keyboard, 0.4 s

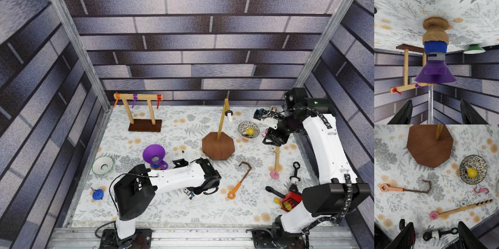R 326 625 442, -22 94 26, 54 -10 84, 58. L -77 733 357, -61 49 62, -71 0 -70, 60. Camera 893, 0 78 63, 100 0 0

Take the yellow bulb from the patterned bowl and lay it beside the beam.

R> d32 f54 w78 k1 q11 l8 x1
